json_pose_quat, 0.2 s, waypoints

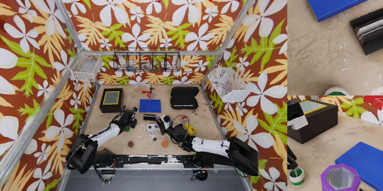R 234 -37 165, 75 64 -17, 65 -76 -1, 19. L 288 144 69, 56 -32 -76, -49 -87 0, 22. Camera -125 60 896, 63 1 -78, 0 -100 -1
{"right": {"position": [0.234, -0.037, 0.165], "rotation": [0.225, -0.718, -0.263, -0.604], "gripper": 0.019}, "left": {"position": [0.288, 0.144, 0.069], "rotation": [0.086, 0.908, -0.240, 0.333], "gripper": 0.022}}

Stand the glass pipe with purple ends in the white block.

{"right": {"position": [0.234, -0.036, 0.156], "rotation": [0.215, -0.727, -0.271, -0.593], "gripper": 0.006}, "left": {"rotation": [0.086, 0.908, -0.239, 0.333]}}
